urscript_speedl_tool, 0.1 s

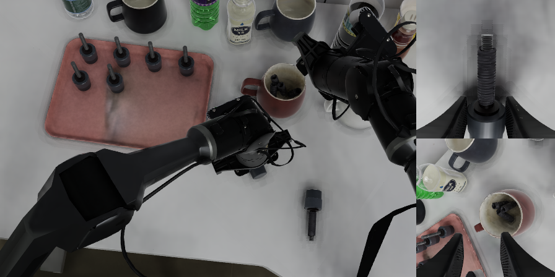R 166 738 389, -18 82 55, 69 50 -53, 30. L 85 932 291, 12 99 5, 91 -14 38, 32. Camera 950, 0 94 34, 100 0 0

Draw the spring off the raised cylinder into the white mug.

speedl(in_tool([0.000, 0.000, 0.000, 0.00, 0.00, 0.00]), a=5) # right
rq_move(182) # right
speedl(in_tool([0.002, 0.009, -0.080, -0.19, 0.21, 0.41]), a=5) # left
rq_move(210) # left
